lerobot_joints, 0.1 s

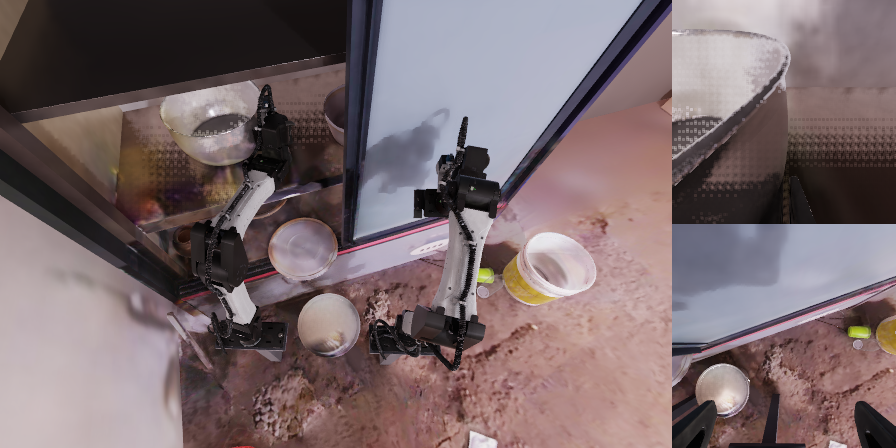R joints -13 76 99 -84 -6 -11, 272 -275 760, 49 -2 -87, -1 -100 1, 94. L joints -14 100 90 -1 -35 -5, 533 193 801, 92 35 -16, 36 -93 -2, 5. Camera -173 -33 1393, 52 2 -85, 3 -100 0
{"right_j1.pos": -12.7, "right_j2.pos": 75.9, "right_j3.pos": 98.8, "right_j4.pos": -83.9, "right_j5.pos": -5.6, "right_j6.pos": -11.2, "right_grip.pos": 100, "left_j1.pos": -14.1, "left_j2.pos": 99.6, "left_j3.pos": 90.0, "left_j4.pos": -1.2, "left_j5.pos": -34.8, "left_j6.pos": -5.3, "left_grip.pos": 5}

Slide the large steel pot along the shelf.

{"right_j1.pos": -12.7, "right_j2.pos": 75.9, "right_j3.pos": 98.8, "right_j4.pos": -83.9, "right_j5.pos": -5.6, "right_j6.pos": -11.2, "right_grip.pos": 100, "left_j1.pos": -12.6, "left_j2.pos": 100.4, "left_j3.pos": 91.0, "left_j4.pos": -2.6, "left_j5.pos": -38.9, "left_j6.pos": -6.6, "left_grip.pos": 5}
